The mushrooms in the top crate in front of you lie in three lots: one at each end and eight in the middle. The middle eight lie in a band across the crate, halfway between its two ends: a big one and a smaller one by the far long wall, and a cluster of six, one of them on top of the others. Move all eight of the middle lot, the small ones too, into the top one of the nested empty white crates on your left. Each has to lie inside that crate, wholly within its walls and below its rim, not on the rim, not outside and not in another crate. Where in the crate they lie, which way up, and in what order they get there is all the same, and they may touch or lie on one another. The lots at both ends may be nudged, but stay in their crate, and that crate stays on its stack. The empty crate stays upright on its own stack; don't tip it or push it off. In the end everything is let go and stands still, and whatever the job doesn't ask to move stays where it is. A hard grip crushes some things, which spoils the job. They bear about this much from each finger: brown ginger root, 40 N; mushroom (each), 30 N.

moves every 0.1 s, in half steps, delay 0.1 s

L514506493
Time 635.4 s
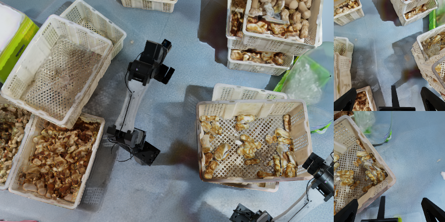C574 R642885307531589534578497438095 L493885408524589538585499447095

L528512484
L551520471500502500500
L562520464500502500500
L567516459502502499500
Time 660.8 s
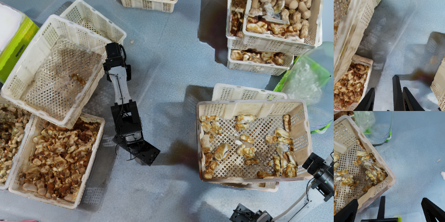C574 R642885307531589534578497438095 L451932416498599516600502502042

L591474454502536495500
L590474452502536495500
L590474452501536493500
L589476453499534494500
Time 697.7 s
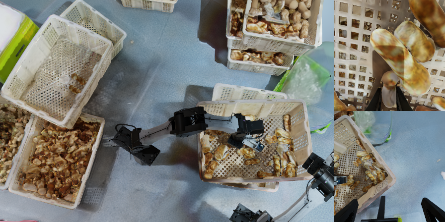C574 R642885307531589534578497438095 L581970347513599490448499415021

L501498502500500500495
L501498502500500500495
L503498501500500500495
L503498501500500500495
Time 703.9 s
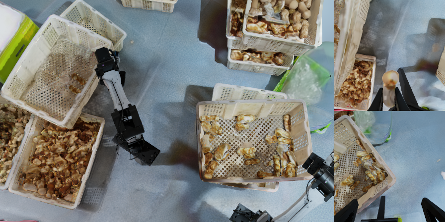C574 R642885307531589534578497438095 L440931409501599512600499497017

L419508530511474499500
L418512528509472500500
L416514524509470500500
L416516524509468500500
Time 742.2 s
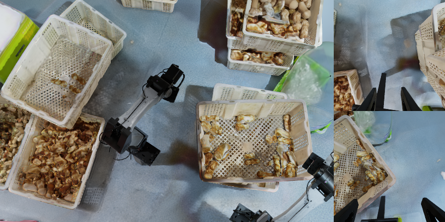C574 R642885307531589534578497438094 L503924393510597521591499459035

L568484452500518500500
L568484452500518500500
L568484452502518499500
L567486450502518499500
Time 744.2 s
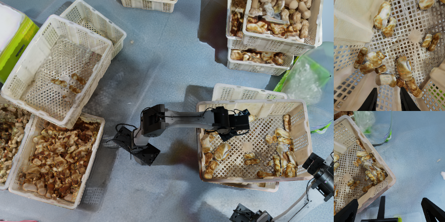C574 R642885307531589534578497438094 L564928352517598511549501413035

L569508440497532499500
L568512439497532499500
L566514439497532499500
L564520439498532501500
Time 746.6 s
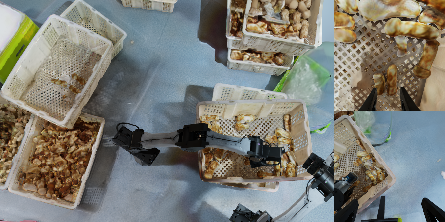C574 R642885307531589534578497438094 L599957328521598504517501401035

L490512485497506504500
L490510485498506505500
L490510485498506505500
L491506486497506504500
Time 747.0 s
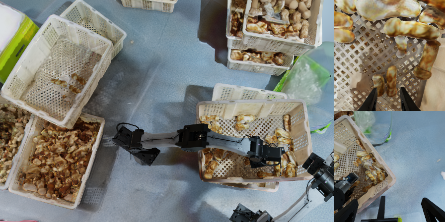C574 R642885307531589534578497438094 L599958327521598504516501401035

L494504492499506503500
L494502496
hold
L496502502
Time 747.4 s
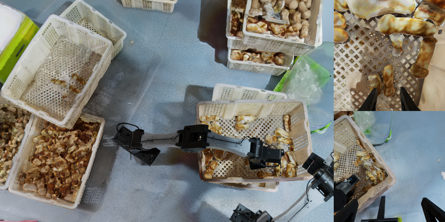C574 R642885307531589534578497438094 L598958326520598503514500401035

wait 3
L502504499
L505508497
L505510497
L508514498
L512518497
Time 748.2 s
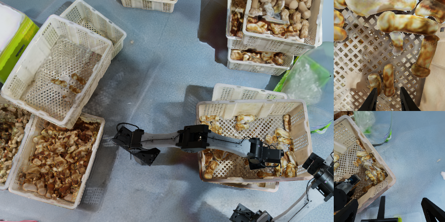C574 R642885307531589534578497438094 L598959326519598503513500401035

L513516496
L515516495
L520510495
L522504496499498494500
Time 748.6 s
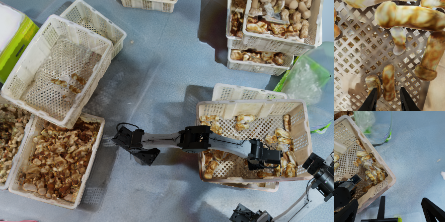C574 R642885307531589534578497438094 L597963326517599503513501401035

L522506496499498494500
L522508496499498494500
L522506496498498492500
L523504498498498492500
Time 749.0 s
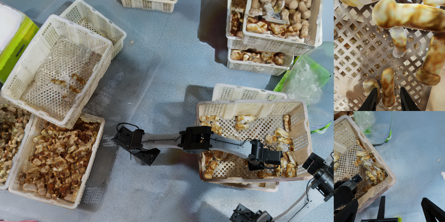C574 R642885307531589534578497438094 L597965326516599503513501401035

L523506498498498492500
L521508497499498494500
L519514498
L520514499
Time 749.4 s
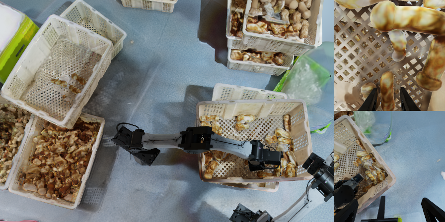C574 R642885307531589534578497438094 L598967326517598503513501401035

L521510499499498494500
L520514499
L519518502
L517516503
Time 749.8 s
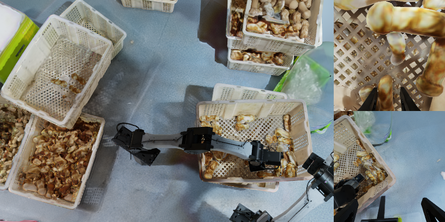C574 R642885307531589534578497438094 L599968325518598502513500401035

L515514504
L513510505
L512508506501498497495
L512506506501498497495
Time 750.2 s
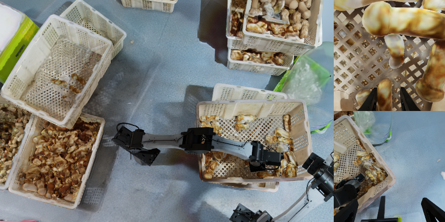C574 R642885307531589534578497438094 L600969325519598502513500401032

L512504506501498497495
L512500503500498496495
L512494501
L509494500
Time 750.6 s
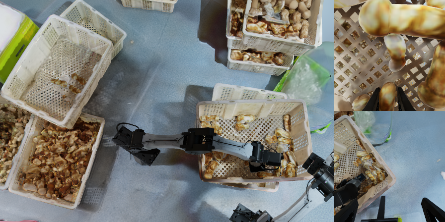C574 R642885307531589534578497438094 L600971325518598502513500401026

L507494501
L505494502
L503494501
L503496501500500500495
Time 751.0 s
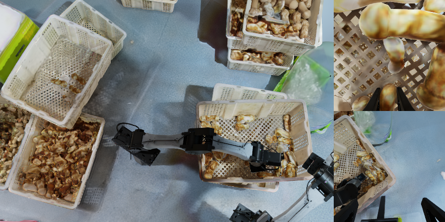C574 R642885307531589534578497438094 L601971324519598502513500401026

L501496502500500500495
L500498500500500500495
L495502503
L495504503
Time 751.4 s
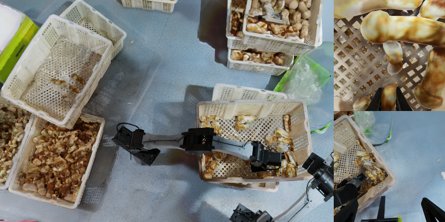C574 R642885307531589534578497438094 L602970324521598502513499401021

L494504501
L495502503501500502495
L495502503501500502495
L494504501501500502495
L495504503501500502508
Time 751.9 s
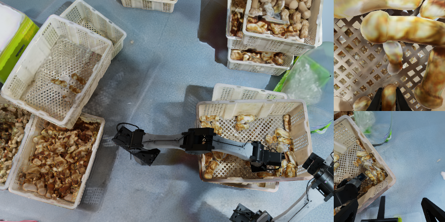C574 R642885307531589534578497438094 L602970324521598502513499401020

L496502502
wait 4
L503484501
L504470500
L506442504
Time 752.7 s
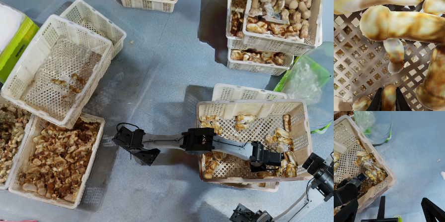C574 R642885307531589534578497438094 L600970325519598502513500401020

L508416507
L496406515499496498500
L479402526
L463396533500492500500
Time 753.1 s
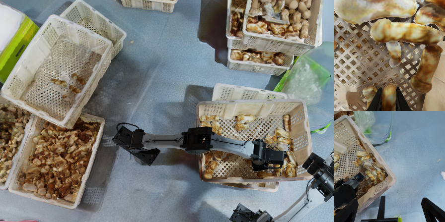C574 R642885307531589534578497438094 L600963326517598503514500401020

L460382537499490494500
L456382539498486492500
L455390537498484492500
L454404538499480494500
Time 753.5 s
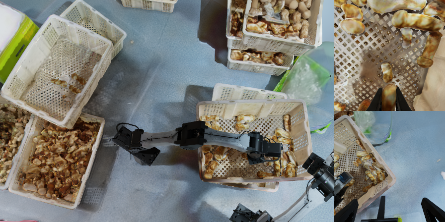C574 R642885307531589534578497438094 L593948332517598504519500402020

L448414540500476496500
L443420543500474496500
L439420545499474494500
L438420547499472494500
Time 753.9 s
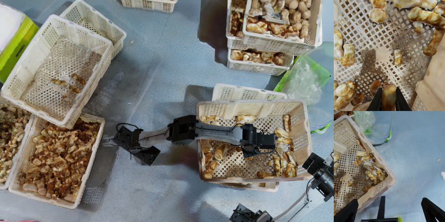C574 R642885307531589534578497438094 L584939339516599506529501404020

L438422547499472494500
L436428548499472494500
L431438546499472494500
L428444548499474494500
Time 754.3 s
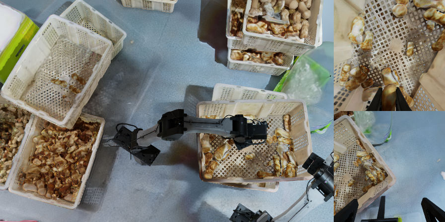C574 R642885307531589534578497438094 L576931345516598508540500409020

L428444548501474493500
L430448549501474493500
L430452549502474495500
L428458550500474496500
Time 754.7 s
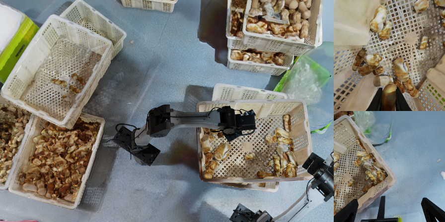C574 R642885307531589534578497438094 L562925354515598510553501415020

L424462550500474496500
L422466550500474496500
L423468548502474495500
L423470548502474495500
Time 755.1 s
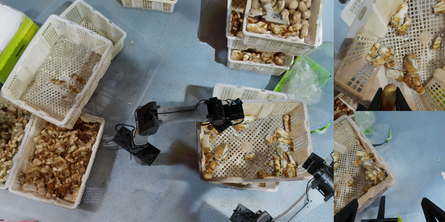C574 R642885307531589534578497438094 L550921363514598512564500423020

L423476548501474497500
L424478550501474497500
L424482550501476497500
L420486547503476496500
